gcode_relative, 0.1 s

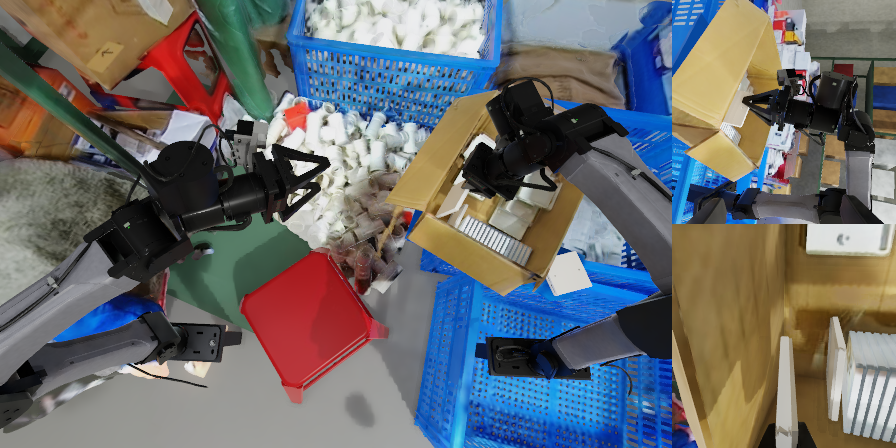R 330 -220 180, 12 19 -97, -48 -85 -23, 9. L 257 74 350, 43 -86 -28, 11 -25 96, 65. Camera 37 25 803, 31 3 -95, 4 -100 -2

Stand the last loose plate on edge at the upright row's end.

T1 G91 G1 X0.1 Y0.3 Z0.0 A0.0 B0.0 C0.0 S0.0
T2 G91 G1 X0.3 Y0.2 Z0.4 A0.0 B0.0 C0.0 S66.1
